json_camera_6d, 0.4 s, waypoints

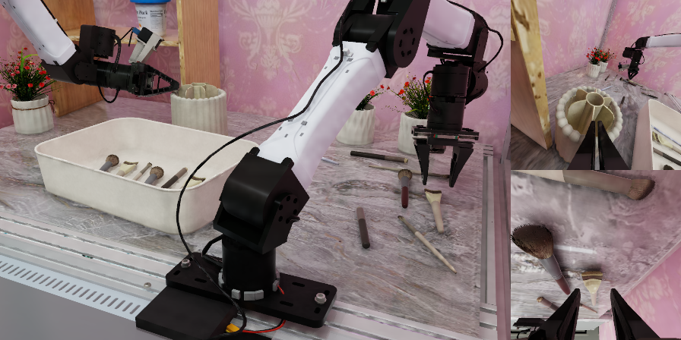R 318 16 845, -5 99 16, 97 9 -22, 41. L -182 -189 1085, 99 14 7, 6 9 -99, 5. Camera 378, 0 -92 -39
{"right": {"position": [0.318, 0.016, 0.845], "rotation": [0.228, -0.144, 0.963, 0.972, 0.086, -0.217], "gripper": 0.041}, "left": {"position": [-0.182, -0.189, 1.085], "rotation": [0.150, -0.985, -0.085, 0.058, 0.094, -0.994], "gripper": 0.005}}

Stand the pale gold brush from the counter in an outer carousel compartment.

{"right": {"position": [0.317, 0.020, 0.844], "rotation": [0.224, -0.142, 0.964, 0.973, 0.085, -0.213], "gripper": 0.041}, "left": {"position": [-0.183, -0.180, 1.087], "rotation": [0.171, -0.984, -0.048, 0.073, 0.061, -0.996], "gripper": 0.005}}
